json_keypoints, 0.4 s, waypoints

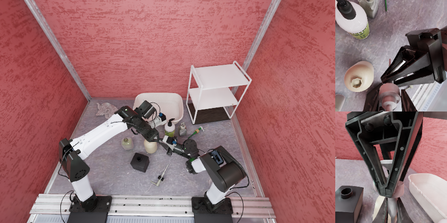R 278 -35 175, 40 92 2, 89 -39 23, 12. L 277 -19 208, 4 -44 -90, -77 -59 25, 30. Camera -110 -89 898, 64 1 -77, 1 -100 0
{"right": {"points": [229.8, -144.5, 173.2, 263.7, -28.3, 171.7, 291.9, -40.8, 179.2]}, "left": {"points": [272.2, 33.7, 316.2, 258.2, -33.4, 214.6, 296.6, -4.3, 202.3]}}

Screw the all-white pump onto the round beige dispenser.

{"right": {"points": [229.7, -144.4, 172.8, 254.7, -24.3, 169.1, 300.5, -44.5, 181.2]}, "left": {"points": [272.3, 33.7, 314.7, 262.2, -29.6, 211.3, 292.9, -6.2, 201.6]}}
